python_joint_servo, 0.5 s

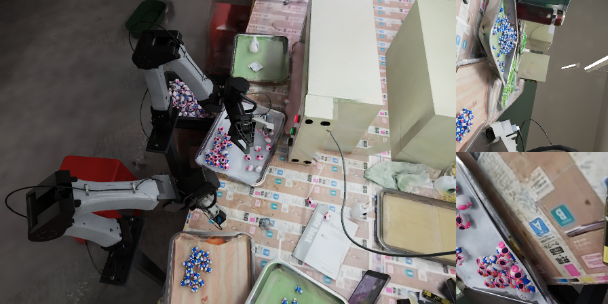R joints 31 75 39 -24 -22 80, 228 -21 96, 22 57 -79, -62 -55 -56, 44. L joints 4 91 30 48 68 -87, 337 97 176, 42 -90 -9, 19 0 98, 44. Camera 355 -402 974, -8 51 -86, 99 16 0
right.servo_j([0.533, 1.304, 0.684, -0.412, -0.387, 1.405])
right.gripper.move(0.044)
left.servo_j([0.066, 1.588, 0.516, 0.833, 1.192, -1.518])
left.gripper.move(0.044)

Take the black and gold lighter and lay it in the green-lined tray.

right.servo_j([0.679, 1.359, 0.796, -0.665, -0.107, 1.402])
right.gripper.move(0.045)
